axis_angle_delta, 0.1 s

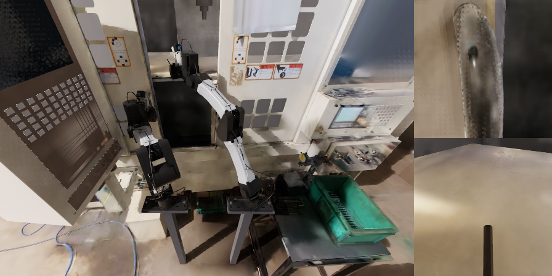R 489 187 629, 81 59 1, 59 -81 -1, 4. L 344 295 465, 99 -6 -9, -6 -100 0, 12. Camera -408 -1 869, 78 1 -62, 1 -100 0

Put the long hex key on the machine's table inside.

right position: 0.5 0.9 -1.9; rotation: -0.59 0.56 0.58 2.5; gripper: 0.0
left position: -0.3 3.0 0.0; rotation: -0.06 0.10 0.99 7.2; gripper: 0.0
